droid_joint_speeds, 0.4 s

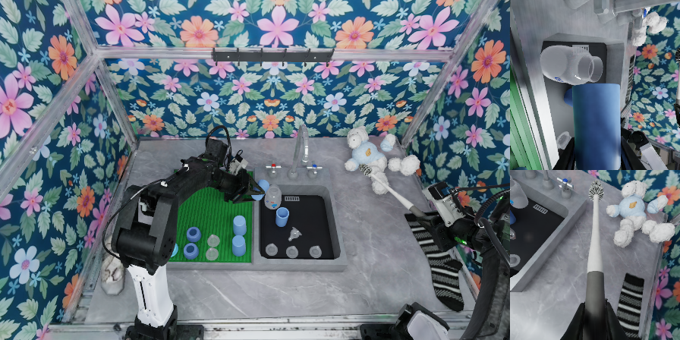R joints -39 51 56 -61 -38 -57, 230 -354 244, 71 20 -68, 43 -88 20, 19. L joints -16 108 78 -33 50 -30, 372 66 141, 5 -81 -58, 0 -58 81, 38. Camera -116 86 856, 63 -2 -77, -1 -100 1

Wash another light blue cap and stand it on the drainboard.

[0.00, 0.00, 0.00, 0.00, 0.00, 0.00, 1.00, 0.05, 0.06, 0.12, -0.31, -0.01, -0.45, 0.71]
